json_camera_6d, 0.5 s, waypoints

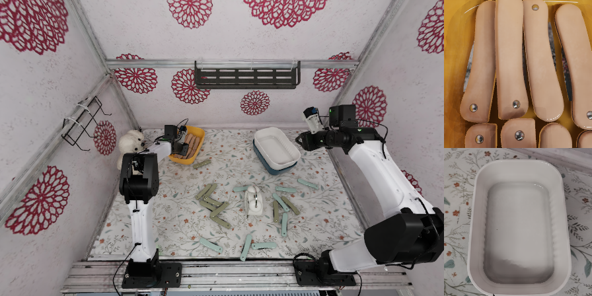R 320 -36 711, -26 -4 97, 93 -28 24, 35. L -213 2 986, 13 5 99, 96 26 -14, 21. Camera 792, 1 -64 -77
{"right": {"position": [0.320, -0.036, 0.711], "rotation": [-0.256, -0.960, -0.111, 0.932, -0.276, 0.237], "gripper": 0.035}, "left": {"position": [-0.213, 0.002, 0.986], "rotation": [0.264, -0.965, 0.011, 0.956, 0.259, -0.140], "gripper": 0.021}}

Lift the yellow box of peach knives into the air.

{"right": {"position": [0.320, -0.036, 0.711], "rotation": [-0.255, -0.960, -0.111, 0.932, -0.275, 0.236], "gripper": 0.035}, "left": {"position": [-0.210, -0.016, 0.949], "rotation": [0.253, -0.966, 0.054, 0.958, 0.243, -0.154], "gripper": 0.036}}
